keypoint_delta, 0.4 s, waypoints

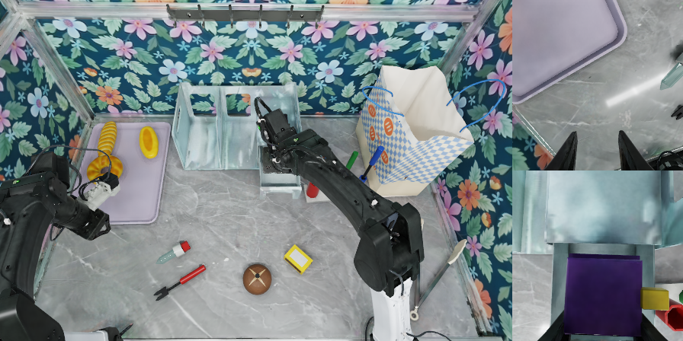R 74 710 467, -2 88 48, 100 0 4, 54. L -371 711 280, 7 99 15, 89 1 -46, 39. Camera 853, 1 85 53, 100 -1 0

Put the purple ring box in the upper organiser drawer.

R499494502510497505486499504 L501500500503500498495499502
